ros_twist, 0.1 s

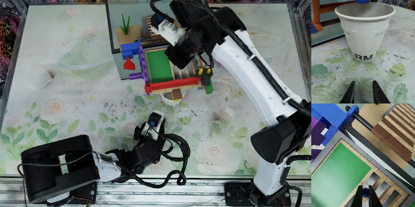R 380 -37 214, 27 32 -91, 77 -64 1, 11. L 232 5 38, 85 -38 -37, -41 -91 0, 28. Camera -1 3 844, 34 2 -94, 1 -100 -2

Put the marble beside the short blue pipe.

right_twist: {linear: {x: 0.000, y: 0.000, z: 0.000}, angular: {x: -0.03, y: 0.00, z: 0.01}}
right_gripper: {position: 0.009}
left_twist: {linear: {x: 0.000, y: 0.000, z: 0.000}, angular: {x: 0.00, y: 0.00, z: 0.00}}
left_gripper: {position: 0.028}
